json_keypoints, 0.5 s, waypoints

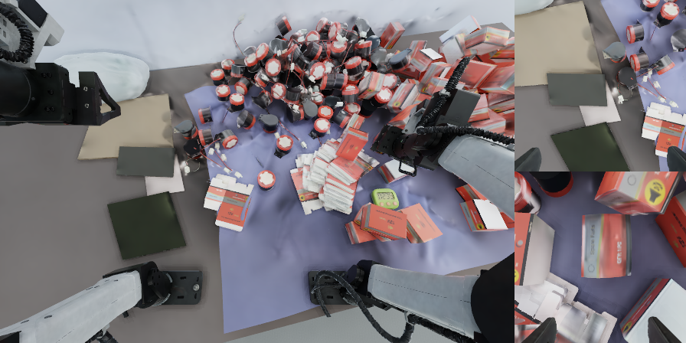R 348 -375 91, 51 -22 -83, -46 -89 -5, 69. L 278 274 317, 50 0 -87, 0 -100 0, 94. Camera 58 -3 561, 41 0 -91, 0 -100 0
{"right": {"points": [286.8, -347.8, 191.0, 368.7, -335.2, 93.4, 327.9, -413.9, 89.4]}, "left": {"points": [218.5, 274.0, 420.9, 277.9, 216.7, 316.9, 278.0, 330.7, 316.6]}}

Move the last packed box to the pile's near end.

{"right": {"points": [298.8, -352.2, 194.3, 386.3, -348.0, 101.1, 345.1, -426.2, 100.8]}, "left": {"points": [218.4, 274.0, 421.0, 277.7, 216.6, 316.9, 277.9, 330.6, 316.6]}}
